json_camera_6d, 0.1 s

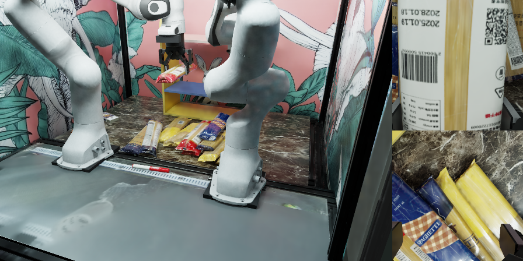R 178 -171 1261, 6 89 46, 41 40 -82, 85. L -78 -240 1237, 4 90 42, -96 -9 28, 75. Camera 598, 0 -91 -41
{"right": {"position": [0.178, -0.171, 1.261], "rotation": [0.911, -0.231, 0.341, 0.408, 0.396, -0.822], "gripper": 0.085}, "left": {"position": [-0.078, -0.240, 1.237], "rotation": [-0.291, 0.418, -0.861, -0.956, -0.086, 0.281], "gripper": 0.075}}

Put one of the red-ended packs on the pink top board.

{"right": {"position": [0.166, -0.163, 1.269], "rotation": [0.864, -0.275, 0.422, 0.501, 0.383, -0.776], "gripper": 0.085}, "left": {"position": [-0.078, -0.271, 1.226], "rotation": [-0.306, 0.415, -0.857, -0.951, -0.099, 0.292], "gripper": 0.035}}
